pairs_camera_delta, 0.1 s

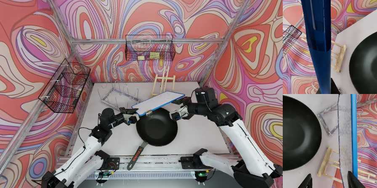R 188 72 648, -60 3 80, -29 -94 -18, 51. L -30 98 698, 81 -36 45, 29 93 22, 5. Camera 884, 0 -63 -78

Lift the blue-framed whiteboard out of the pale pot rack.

R: position x=+6 y=-5 z=-13 rotation rx=+0.9 ry=-0.4 rz=-0.3 grip=-1 | L: position x=+2 y=+2 z=+1 rotation rx=-0.5 ry=+0.2 rz=+0.8 grip=-5
